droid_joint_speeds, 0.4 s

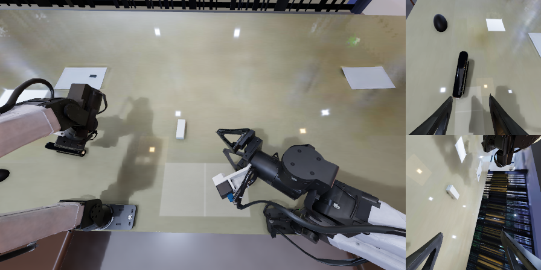R joints 53 47 20 8 3 -89, 195 -62 176, 60 73 -32, 20 25 95, 91. L joints 1 83 46 -46 -47 -85, 238 436 92, 7 74 -67, 100 -5 5, 56. Camera 53 -5 549, 41 1 -91, 2 -100 0

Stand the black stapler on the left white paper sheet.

[0.00, 0.00, 0.00, 0.00, 0.00, 0.00, 0.00, 0.32, -0.18, -0.37, 0.56, 0.07, 0.52, 0.38]
